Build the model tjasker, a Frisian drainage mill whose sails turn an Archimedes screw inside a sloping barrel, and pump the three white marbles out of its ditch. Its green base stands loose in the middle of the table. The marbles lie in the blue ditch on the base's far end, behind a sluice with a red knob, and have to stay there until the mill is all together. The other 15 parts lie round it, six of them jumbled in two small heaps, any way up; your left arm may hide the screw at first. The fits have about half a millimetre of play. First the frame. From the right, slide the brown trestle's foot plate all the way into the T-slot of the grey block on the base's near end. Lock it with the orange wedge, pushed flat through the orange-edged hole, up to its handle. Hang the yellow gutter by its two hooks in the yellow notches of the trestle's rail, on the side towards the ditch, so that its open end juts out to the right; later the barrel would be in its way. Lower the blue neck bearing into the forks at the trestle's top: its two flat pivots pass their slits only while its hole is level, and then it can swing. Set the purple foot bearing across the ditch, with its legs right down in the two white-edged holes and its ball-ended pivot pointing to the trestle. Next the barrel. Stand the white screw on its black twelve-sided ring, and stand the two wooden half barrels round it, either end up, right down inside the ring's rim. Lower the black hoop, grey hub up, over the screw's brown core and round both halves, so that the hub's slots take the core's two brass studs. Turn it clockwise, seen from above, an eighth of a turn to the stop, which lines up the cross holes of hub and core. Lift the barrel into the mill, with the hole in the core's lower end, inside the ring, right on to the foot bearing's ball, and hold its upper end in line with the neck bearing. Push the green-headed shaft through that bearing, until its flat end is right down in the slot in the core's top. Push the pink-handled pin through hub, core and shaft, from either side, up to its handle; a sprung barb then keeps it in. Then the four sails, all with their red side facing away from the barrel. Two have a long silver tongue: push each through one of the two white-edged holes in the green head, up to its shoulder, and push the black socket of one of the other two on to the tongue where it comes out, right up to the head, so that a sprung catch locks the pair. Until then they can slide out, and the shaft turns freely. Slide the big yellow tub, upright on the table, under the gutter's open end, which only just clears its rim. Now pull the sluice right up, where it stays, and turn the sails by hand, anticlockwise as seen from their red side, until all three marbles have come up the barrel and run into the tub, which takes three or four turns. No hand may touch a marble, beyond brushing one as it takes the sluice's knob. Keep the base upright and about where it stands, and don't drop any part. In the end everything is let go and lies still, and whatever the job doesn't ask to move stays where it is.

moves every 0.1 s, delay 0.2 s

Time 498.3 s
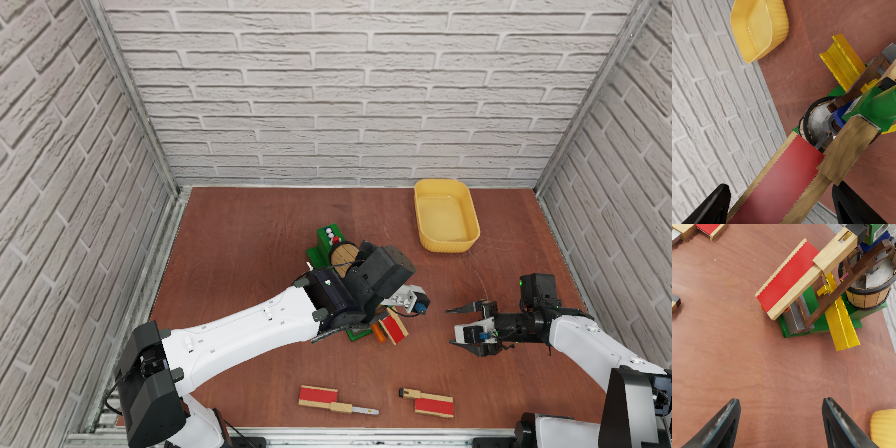C551 R566702341422556527492448585062 L520663357519562576464577447072

R506497466469503509500 L508515499485514529500
R504492465469503509500 L503513497488513528505
R501487464469503510500 L499512495489511526500
R496489461470501505500 L493512493490509524500
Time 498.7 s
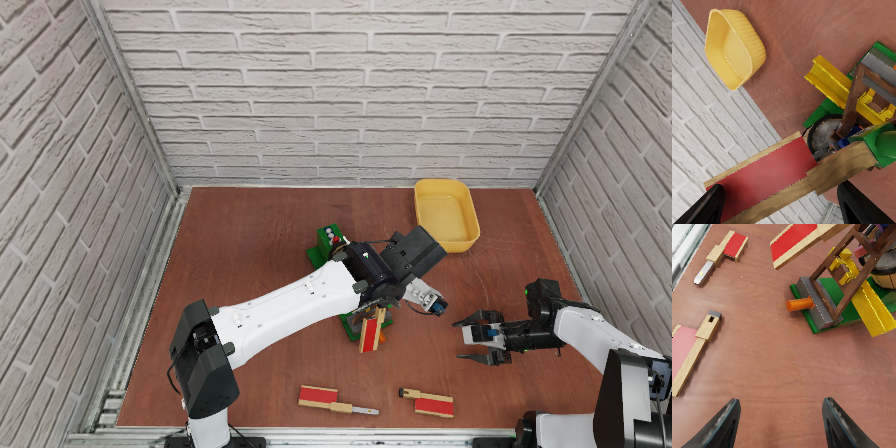C551 R568704333420559515497471596062 L531665360516574566443561446079

R491492459470499500500 L490511493491507521500
R489500458474497492500 L488507487493505517500
R489506458477496484500 L488503482495504513500
R493513460480498478500 L490499477496503511500
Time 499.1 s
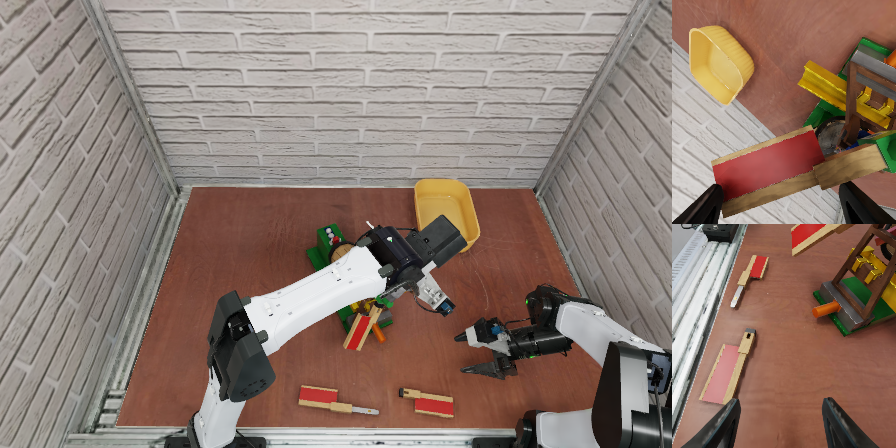C551 R567702325419559501497493600062 L535667361510579560432550447081

R498518462481501476500 L492496478497502509500
R504517474484504480500 L490495484498500508500
R506517480489506480500 L487499489498499509500
R507517483492507480500 L485502493498498509500
